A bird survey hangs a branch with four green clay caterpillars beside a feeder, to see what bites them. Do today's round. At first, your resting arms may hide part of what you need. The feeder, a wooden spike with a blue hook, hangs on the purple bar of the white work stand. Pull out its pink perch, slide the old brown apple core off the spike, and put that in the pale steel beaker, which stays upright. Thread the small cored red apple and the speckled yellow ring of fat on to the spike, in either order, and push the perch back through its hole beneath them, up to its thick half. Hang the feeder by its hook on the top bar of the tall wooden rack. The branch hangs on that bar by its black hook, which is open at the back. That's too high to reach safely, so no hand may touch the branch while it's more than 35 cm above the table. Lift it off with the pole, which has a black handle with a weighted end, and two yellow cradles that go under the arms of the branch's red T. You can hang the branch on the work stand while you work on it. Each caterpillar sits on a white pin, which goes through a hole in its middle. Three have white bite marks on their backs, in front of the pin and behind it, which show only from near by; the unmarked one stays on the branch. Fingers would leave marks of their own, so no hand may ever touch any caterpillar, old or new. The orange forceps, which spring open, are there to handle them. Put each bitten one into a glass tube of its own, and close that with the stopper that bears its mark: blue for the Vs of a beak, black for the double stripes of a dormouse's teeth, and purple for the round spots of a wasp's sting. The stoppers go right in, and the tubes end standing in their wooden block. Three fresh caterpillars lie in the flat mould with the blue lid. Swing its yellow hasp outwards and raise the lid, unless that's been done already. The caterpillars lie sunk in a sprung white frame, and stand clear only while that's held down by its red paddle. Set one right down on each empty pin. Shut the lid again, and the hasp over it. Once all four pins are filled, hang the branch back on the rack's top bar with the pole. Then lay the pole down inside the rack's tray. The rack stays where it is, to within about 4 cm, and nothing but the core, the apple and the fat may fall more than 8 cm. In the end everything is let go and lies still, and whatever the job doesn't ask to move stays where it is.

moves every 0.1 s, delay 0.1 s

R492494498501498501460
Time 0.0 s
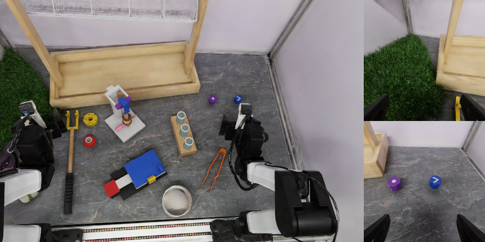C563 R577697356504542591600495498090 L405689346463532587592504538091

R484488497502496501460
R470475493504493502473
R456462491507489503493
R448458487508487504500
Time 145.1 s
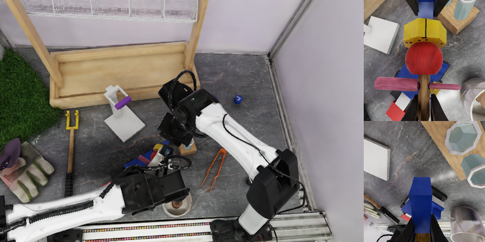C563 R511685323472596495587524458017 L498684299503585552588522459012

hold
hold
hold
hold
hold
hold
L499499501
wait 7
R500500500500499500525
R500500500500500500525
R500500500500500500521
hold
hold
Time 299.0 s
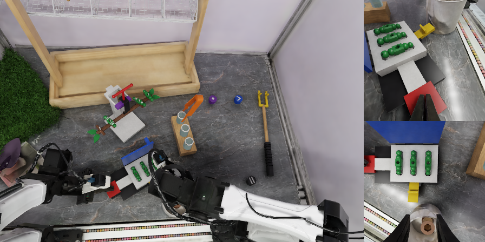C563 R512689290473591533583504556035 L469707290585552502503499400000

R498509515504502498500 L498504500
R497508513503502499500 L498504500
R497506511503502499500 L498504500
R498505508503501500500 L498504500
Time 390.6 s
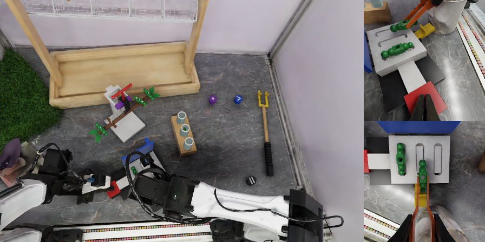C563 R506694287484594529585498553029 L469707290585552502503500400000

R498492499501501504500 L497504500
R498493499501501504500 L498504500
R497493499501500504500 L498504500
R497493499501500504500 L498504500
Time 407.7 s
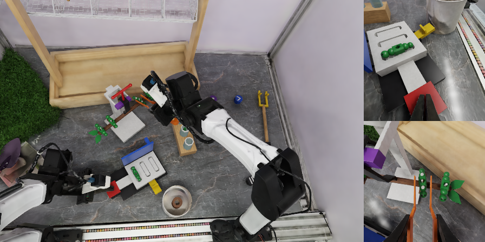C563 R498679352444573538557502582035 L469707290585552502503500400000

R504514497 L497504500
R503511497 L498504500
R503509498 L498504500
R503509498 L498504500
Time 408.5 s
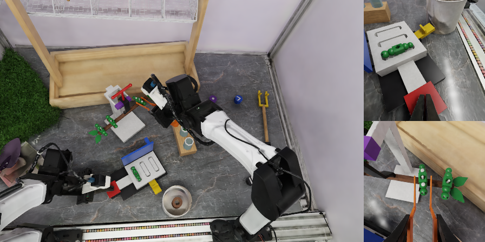C563 R499682351444574538557502582033 L469707290585552502503500400000

R502503499499500499494 L497504500
R502502499 L498504500
R502502499 L498504500
R502502499 L498504500
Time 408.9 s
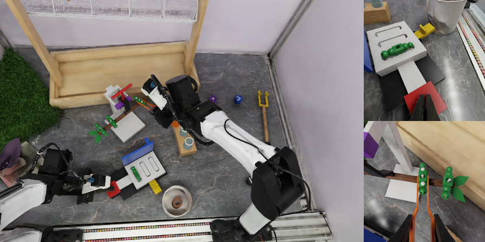C563 R499683351444574537557502582029 L469707290585552502503500400000

R502502499 L497504501
R502502499 L497504500
R502502499 L498504500
R502502499 L498504500
R502501499 L498504500
R501501499 L498504500
R501501499 L498504500
L498504500
L497504501
L497504501
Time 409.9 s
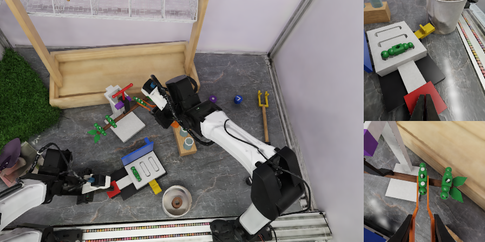C563 R499683351444574537557502582029 L469707290585552502503500400000

L498504500
L498504500
L498504500
R501497500 L498504500
R501495499499501499500 L498504500
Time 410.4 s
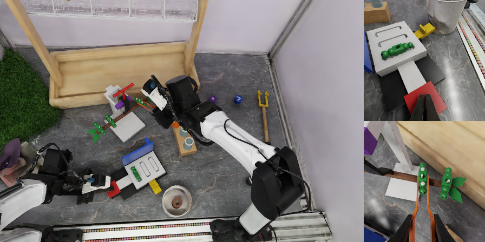C563 R499683351444575537557503582029 L469707290585552502503500400000

R501491499 L498504500
R500487500 L497504501
R500481501 L497504500
R500477501 L498504500
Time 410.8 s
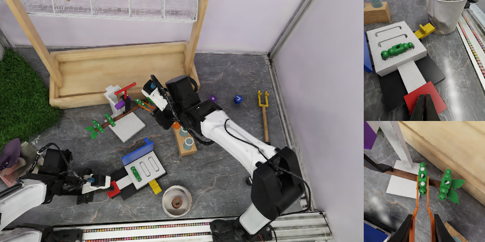C563 R500683350446577535558503582029 L469707290585552502503500400000

R498472503 L498504500
R496466506504500503500 L498504500
R495468507505500504500 L498504500
R495473506505500504500 L498504500
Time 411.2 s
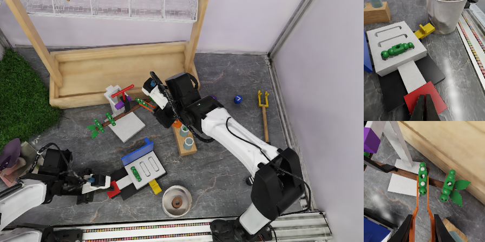C563 R500680349448578534558504581029 L469707290585552502503500400000

R496479504504500503500 L498504500
R496479504505500504500 L497504501
R495478505505500504500 L497504501
R495478506506500504500 L498504500
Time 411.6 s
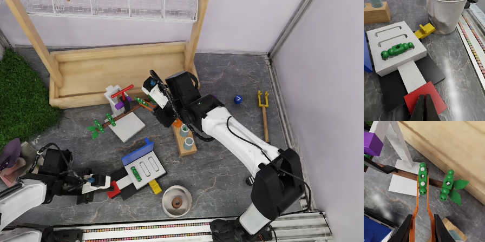C563 R501680349448579534558504581029 L469707290585552502503500400000

R495478506506500504500 L498504500
R496482504505500504500 L498504500
R497486503504500503500 L498504500
R497490502503500502500 L498504500
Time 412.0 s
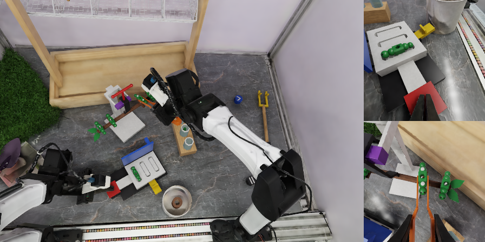C563 R500676350446576536558502581029 L469707290585552502503500400000

R497495502 L498504500
R498499501 L497504500
L497504500
L498504500
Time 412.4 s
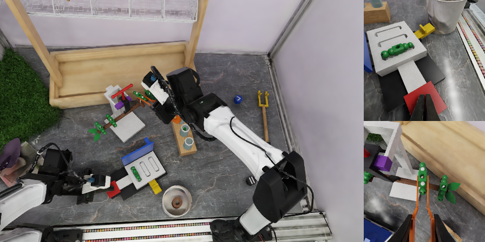C563 R499674351445575537558502581029 L469707290585552502503500400000

L498504500
L498504500
L497504500
L498504500
R504499496500498497500 L498504500
R508497492501495494500 L498504500
R515493483502491489500 L498504500
R522490474503488484500 L498504500
R527488469503486480500 L498504500
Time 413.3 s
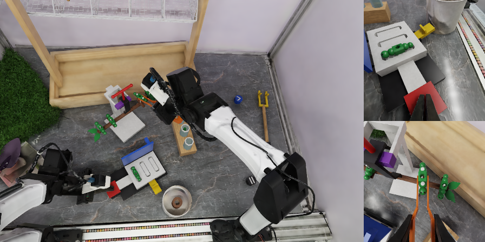C563 R501673349447576537555497584029 L469707290585552502503500400000

R529489467503484477500 L497504501
R529494468502483475500 L497504500
R530500469501483474500 L498504500
R530503469500483473500 L498504500
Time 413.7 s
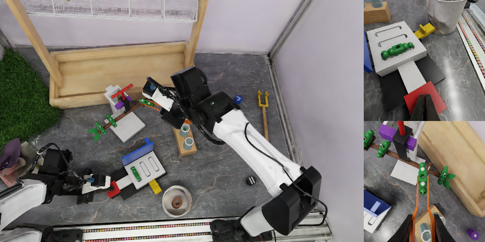C563 R507666342456582536540482590028 L469707290585552502503500400000

R530503470500483473500 L498504500
R529501472501483473500 L497504500
R529500473501483473500 L498504500
R528500475501484473500 L498504500
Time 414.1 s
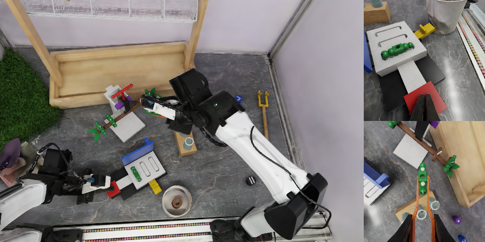C563 R513664336469589535521471593028 L469707290585552502503500400000

R528501476501484473500 L498504500
R528501478501484473500 L498504500
R528501479501484473500 L498504500
R528501481502484473500 L497504500
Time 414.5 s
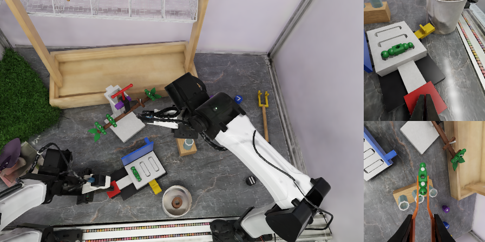C563 R518662331483592536499463593028 L469707290585552502503500400000

R527501482502484473500 L497504500
R527501483502484473500 L498504500
R526501485501484472500 L498504500
R525501487501484472500 L498504500
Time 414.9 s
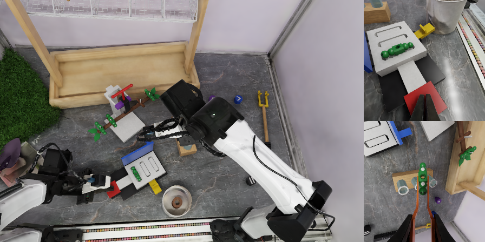C563 R522661328496592540476460589028 L469707290585552502503500400000

R524501488502484472500 L497504500
R524503490502484472500 L498504500
R523504491502484471500 L498504500
R524506492501484471500 L498504500
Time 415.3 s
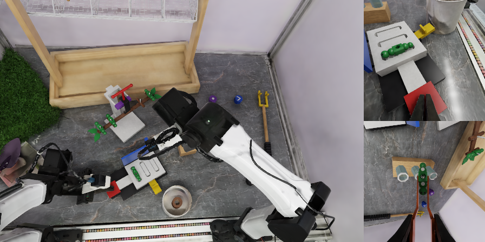C563 R525659326507588546455462581028 L469707290585552502503500400000

R524508492501485470500 L497504500
R523509493501485469500 L498504500
R522508495501484469500 L498504500
R521508498502484469500 L498504500
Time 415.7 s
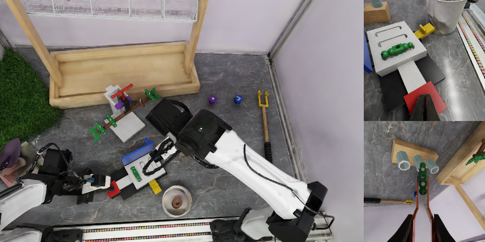C563 R527659326517583553436468570028 L469707290585552502503500400000

R520509501502484469500 L497504501
R516509504503485470500 L498504500
R513508506503485471500 L498504500
R509511508504487476500 L498504500
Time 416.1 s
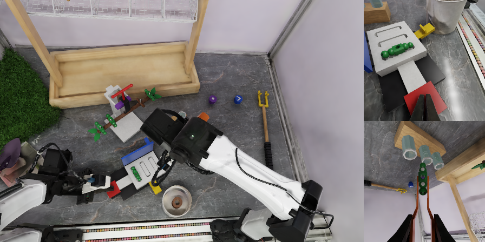C563 R528661326526575561421481558028 L469707290585552502503500400000

R507515508503490480500 L497504500
R506515507502493484500 L497504500
R507514504501496487500 L498504500
R509514500500497488500 L498504500
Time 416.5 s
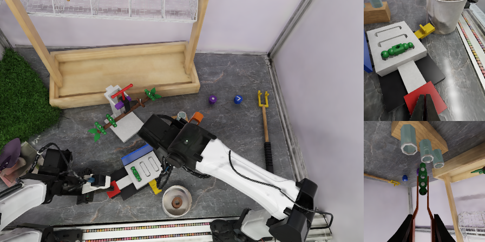C563 R528663329528569567414488549028 L469707290585552502503500400000

R512516497498498488500 L498504500
R513516496497499488500 L498504500
R513515496497499489500 L498504500
R513514496497499489500 L498504500
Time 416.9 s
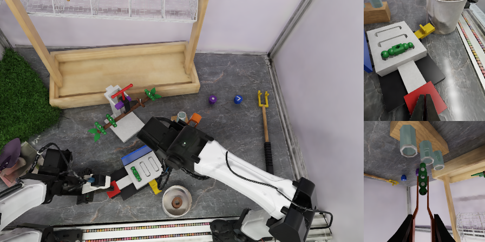C563 R528666329529568568413489548028 L469707290585552502503500400000

R513512496497499489500 L497504501
R512509496497500490500 L497504501
R512508496497500490500 L498504500
R512508496497500490500 L498504500
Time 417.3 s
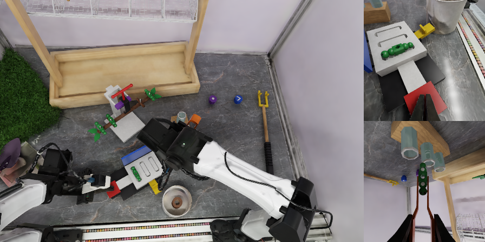C563 R528667329529568568412490547028 L469707290585552502503500400000

R512508496497500490500 L498504500
R512508496497500491500 L498504500
R509507497497500493500 L498504500
R506505498498500495500 L498504500
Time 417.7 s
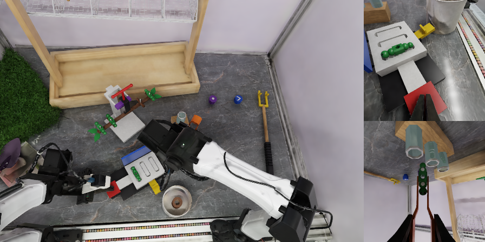C563 R530668329533566567412495547028 L469707290585552502503500400000

R503503500499500497500 L497504500
R502503500 L497504501
L498504500
L498504500
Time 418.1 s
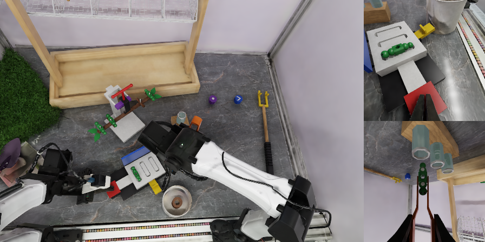C563 R531669328535566567412498547028 L469707290585552502503500400000

L498504500
L497504500
R499501499 L498504500
R499503498 L498504500
R499504496 L498504500
R498504495 L497504500
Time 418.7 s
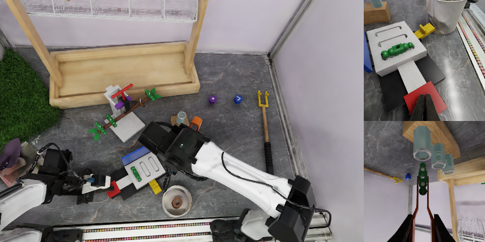C563 R531670328535566566412500547028 L469707290585552502503500400000

R497502496 L498504500
R497500498 L498504500
R498502499 L498504500
R497504500502501502500 L497504500
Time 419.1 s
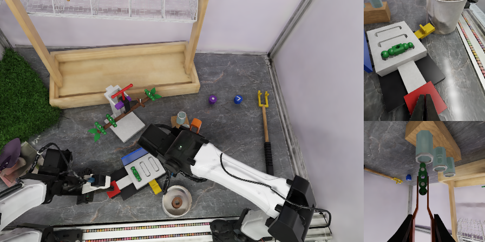C563 R531671327535566566412500547028 L469707290585552502503500400000

R497506500502501503500 L498504500
R496506501502501503500 L498504500
R495507501502501503500 L498504500
R494507502502501504500 L497504500
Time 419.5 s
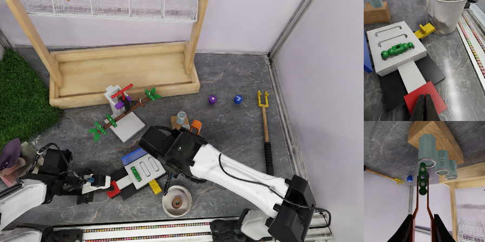C563 R532673327536566566412501547028 L469707290585552502503500400000

R495506502502501504500 L497504500
R496506502502501503500 L498504500
R498506502502501502500 L498504500
R499506501 L498504500
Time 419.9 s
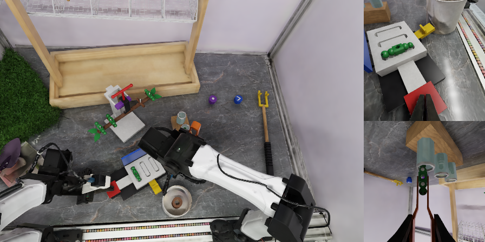C563 R532675327536566566412501547029 L469707290585552502503500400000

R498504501 L498504500
R497501502501501503500 L498504500
R497499502501501503500 L498504500
R497499502 L497504501
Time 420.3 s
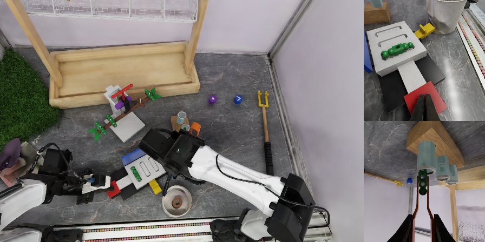C563 R532676327536566566412501547028 L469707290585552502503500400000

R497499501501501503500 L497504501
R497499501 L498504500
R498499501 L498504500
R498499501 L498504500
R498499501 L498504500
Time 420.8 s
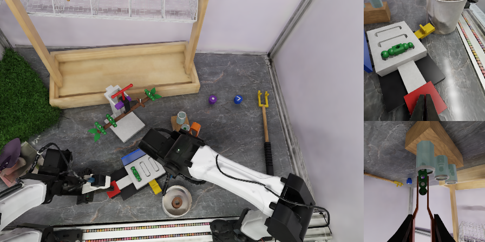C563 R532676327536566566412500548028 L469707290585552502503500400000

L498504500
L498504500
L497504501
L497504501
L498504500
L498504500
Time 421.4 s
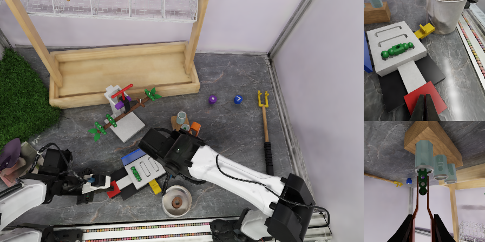C563 R531676327535566566412499548028 L469707290585552502503500400000

L498504500
L498504500
R498501499 L498504500
R496501497 L498504500
R496502497 L497504501
R497503497 L497504501
R499502498 L498504500
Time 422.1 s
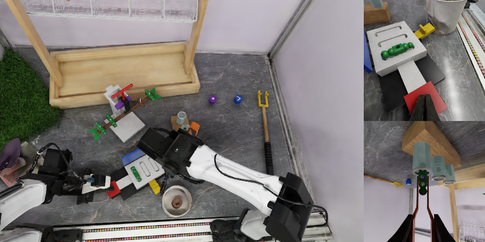C563 R530677327535566566412498548028 L469707290585552502503500400000

R500501498 L498504500
R500501498 L498504500
R500501498 L498504500
R500501498 L498504500
R500501498 L498504500
L497504501
L497504501
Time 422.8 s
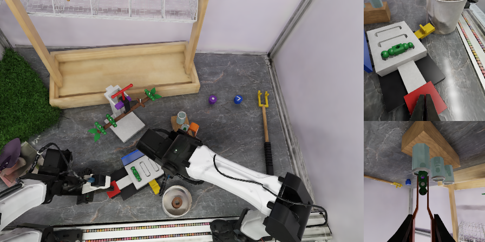C563 R530677327535566566412498548029 L469707290585552502503500400000

L498504500
L498504500
L498504500
L497504500
L498504500
R501501499500499499506 L498504500
R501501499500499499506 L498504500
L498504500
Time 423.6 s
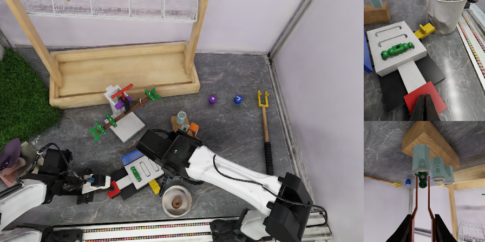C563 R530677326535566566412499548035 L469707290585552502503500400000

L498504500
R500498501 L498504500
R500498501 L497504501
R500489501 L497504501
R500480501 L498504500
R498468499502502504500 L498504500
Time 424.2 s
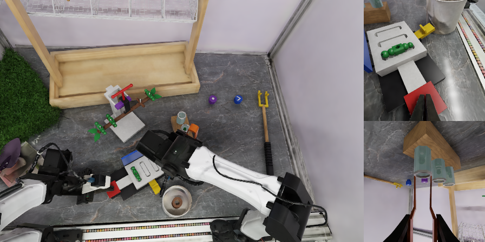C563 R530677326535566566412499548035 L469707290585552502503500400000

R495458497503504507500 L498504500
R493459492504507513500 L498504500
R492463488505510517500 L498504500
R492470484505513520500 L497504500
